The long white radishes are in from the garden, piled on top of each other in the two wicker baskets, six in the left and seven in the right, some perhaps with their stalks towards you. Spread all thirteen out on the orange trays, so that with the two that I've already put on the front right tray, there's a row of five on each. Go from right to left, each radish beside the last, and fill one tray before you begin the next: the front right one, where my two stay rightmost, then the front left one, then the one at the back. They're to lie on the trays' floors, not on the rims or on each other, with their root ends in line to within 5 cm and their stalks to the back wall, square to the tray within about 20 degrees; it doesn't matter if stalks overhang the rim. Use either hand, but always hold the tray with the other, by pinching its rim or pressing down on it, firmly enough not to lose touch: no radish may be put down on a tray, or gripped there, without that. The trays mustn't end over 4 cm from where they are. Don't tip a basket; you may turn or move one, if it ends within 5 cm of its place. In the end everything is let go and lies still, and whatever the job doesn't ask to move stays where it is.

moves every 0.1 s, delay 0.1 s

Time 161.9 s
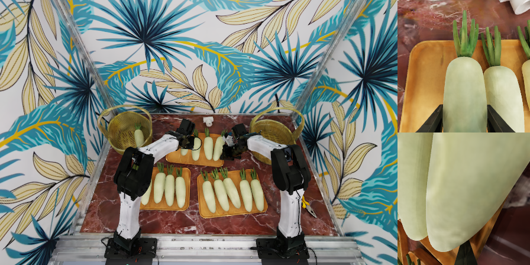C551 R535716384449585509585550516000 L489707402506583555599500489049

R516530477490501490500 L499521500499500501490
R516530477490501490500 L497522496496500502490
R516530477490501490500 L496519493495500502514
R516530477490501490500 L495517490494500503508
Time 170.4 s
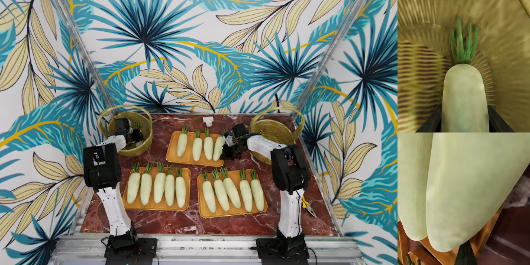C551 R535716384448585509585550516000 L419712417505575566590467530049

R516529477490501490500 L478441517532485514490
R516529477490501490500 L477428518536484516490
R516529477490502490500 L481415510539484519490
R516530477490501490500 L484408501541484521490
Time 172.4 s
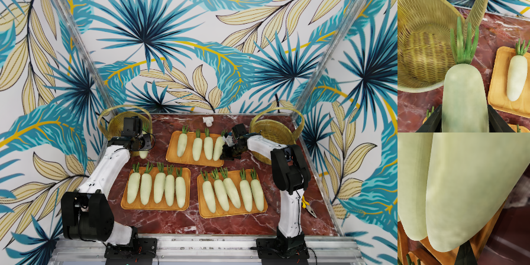C551 R534716384448585509585550516000 L444678384498579561599493512049

R516530477490501490500 L539524530498511504490
R516530477490501490500 L535527542501509505490
R516529477490501490500 L536527552504509505490
R516529477490501490500 L539525556505509504490
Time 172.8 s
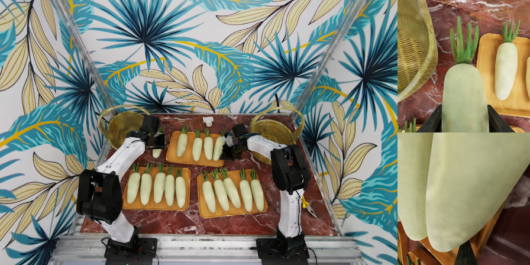C551 R534716384448585509585550516000 L458690391503584553600496500049

R516529477490502490500 L534519549506508503490
R516529477490501490500 L529513541506507502490
R516530477490501490500 L517512526506505502490
R516530477490501490500 L510513518506503501490
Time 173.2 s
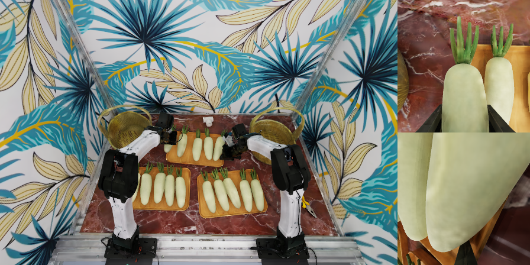C551 R534716384448585509585550516000 L468700403505585553600499493049

R516530477490501490500 L504511508504502501490
R516530477490501490500 L501511502503501501490
R516529477490501490500 L500508498
R516529477490501490500 L500506498
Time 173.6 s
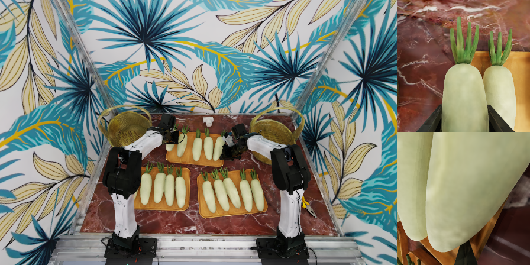C551 R534716384448585509585550516000 L470703408506583556600499492049

R516529477490501490500 L501503499
R516530477490501490500
R516529477490501490500 L501502499
R516529477490502490500 L501503498
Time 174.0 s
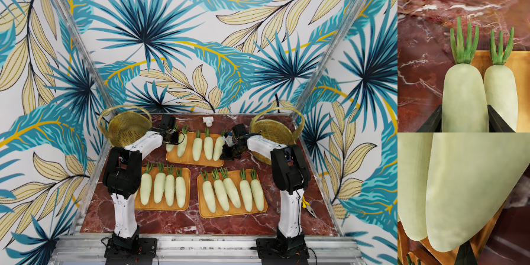C551 R534716384448585509585550516000 L470704407506583556600499492049

R516529477490501490500 L501502498
R516529477490501490500
R516529477490502490500
R516529477490501490500 L500498501
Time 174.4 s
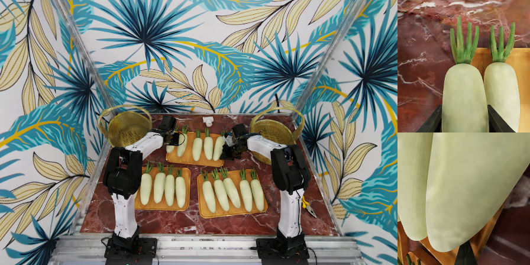C551 R534716384448585509585550516000 L470705407505583556600500491049

R516529477490501490500 L499498500
R516530477490501490500
R516529477490501490500
R516529477490501490500 L500497500
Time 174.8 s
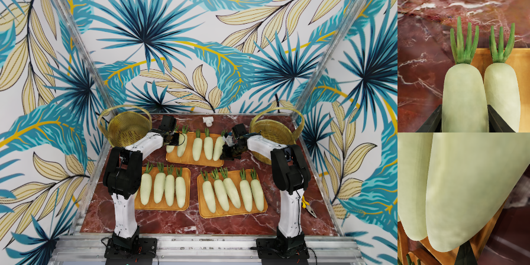C551 R534716384448585509585550516000 L470705407505583556600500491049

R516529477490501490500 L500497500
R516529477490501490500 L500497500
R516530477490502490500 L500498500
R516529477490501490500 L500498500
R516529477490501490500 L500498500
R516529477490501490500 L500498500
R516529477490501490500 L500498500
R516530477490501490500 L500498500
R516529477490501490500 L500498500
R516529477490501490500 L500498500
R516529477490501490500 L500498500
R516529477490501490500 L500505501
R516529477490501490500 L501512503501499500490
R516529477490501490500 L504518502
R516529477490501490500 L506523501
R516529477490501490500 L511524500
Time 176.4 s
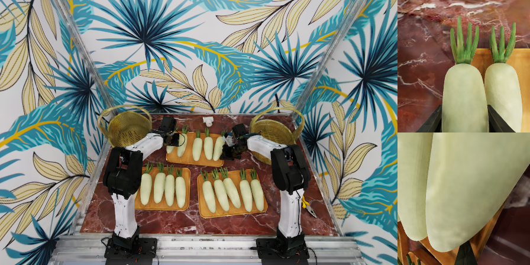C551 R534716384448585509585550516000 L470706407505582557600501491049

R516529477490501490500 L514524499
R516529477490502490500 L515523499
R516529477490501490500 L514524498497498500490
R516529477490501490500 L510525497496499500490
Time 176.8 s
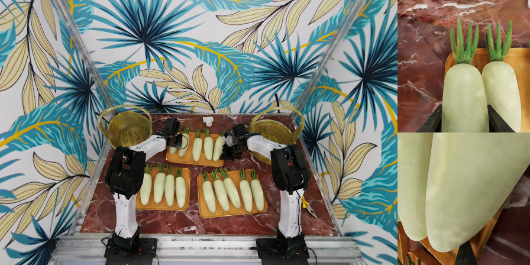C551 R534716384448585509585550516000 L474708407506581559599501490049

R516529477490502490500 L506524498496499500490
R516529477490501490500 L503522498496499500514
R516530477490501490500 L502521498496499500508
R516529477490501490500 L502521498496499500505
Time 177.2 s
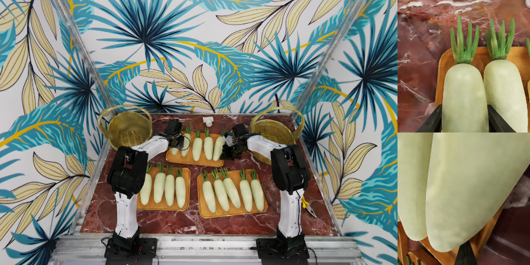C551 R534716384448585509585550516000 L476709407506581559599501490054

R516529477490501490500 L502519498496499500500
R516529477490501490500 L502519498497499500500
R516529477490501490500 L502519498497500500500
R516529477490501490500 L502516498497500500500
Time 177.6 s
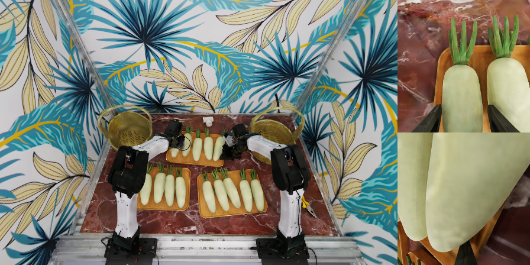C551 R534716384448585509585550516000 L476710407505581558600501490056

R517530477490502490500 L500499494496500501500
R516530477490502490500 L499481491496500501500
R516529477490501490500 L497461488497500501500
R516529477490501490500 L497443487
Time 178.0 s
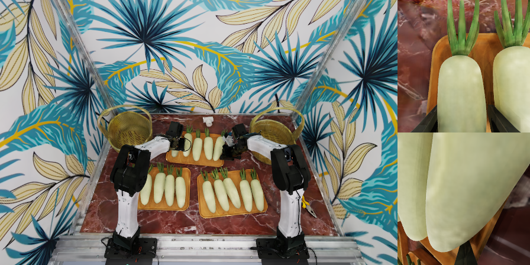C551 R534716384448585509585550516000 L476715405504584553600502490056

R516529477490501490500 L496431487
R516529477490501490500 L496427488504500498500
R516529477490501490500 L497443492504500498500
R516529477490501490500 L498462494503500499500
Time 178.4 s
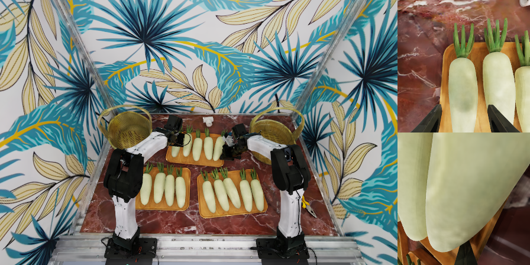C551 R534716384448585509585550516000 L476702402504584554600501490056

R516529477490501490500 L498477495
R516529477490501490500 L498482496
R517529477490502490500 L498481498
R516529477490501490500 L499480499503500499500
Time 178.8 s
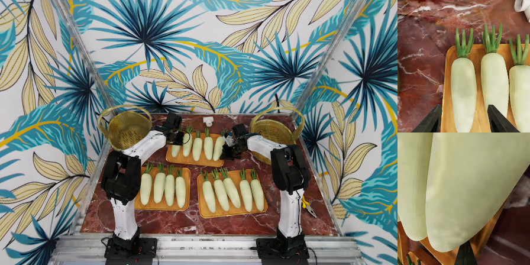C551 R534716384448585509585550516000 L476697401504584554600501490056

R517529477490501490500 L499480499503500499500
R516529477490501490500 L499480500503500499500
R516529477490501490500 L499481500503500499500
R516529477490501490500 L500483501503500499500
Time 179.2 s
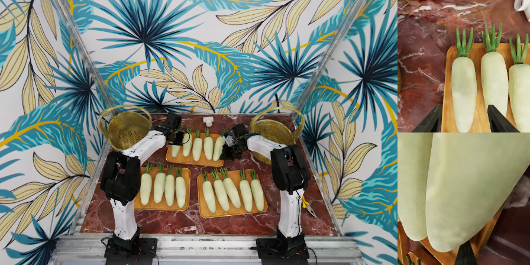C551 R534716384448585509585550516000 L476696401504584554600501490056

R516529477490501490500 L500490501
R516529477490501490500
R516529477490501490500 L499503500
R517529477490501490500 L499504499
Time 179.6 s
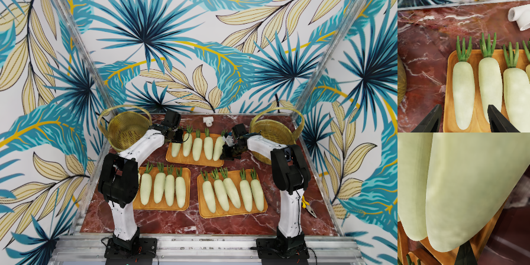C551 R534716384448585509585550516000 L476691401505582557600500490056

R516529477490501490500 L499504500
R516529477490501490500 L499504500
R516529477490501490500 L499504500
R516529477490501490500 L500503500
R517529477490501490500 L500503500
R516529477490501490500 L500503500
R516529477490501490500 L499503500
R516529477490502490500 L499503500
R516529477490501490500 L500503500
R517529477490501490500 L500503500
R516529477490501490500 L500503500
R516529477490501490500 L500503500
R516529477490501490500 L500503500
R512523482491501492500 L495500492500498500538
R508516486493501494500 L491496483499497500538
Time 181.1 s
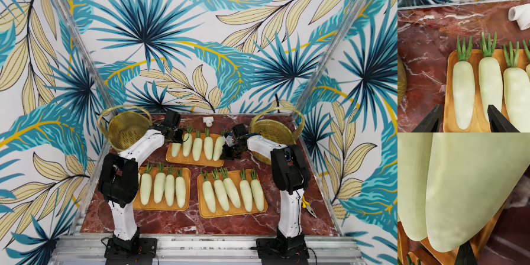C551 R534716384448585509585550516000 L476691401505583556600500490064

R504508491494500496500 L482488467499495500521
R501499497496500498500 L475473456501493500500
R505490494496500497500 L470462448502492500500
R509482491497500497500 L468461445502492500500
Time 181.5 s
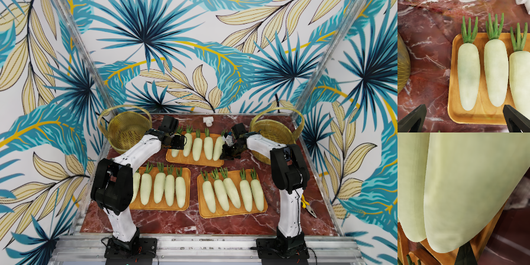C551 R534716384449586508586550515000 L472691391503584553600501493093

R518466486499501493500 L471471453501493500500
R526449484502502490500 L474482461499494501500
R536431484510506483500 L482491476498495501500
R545422486517510478500 L488496485498497501500
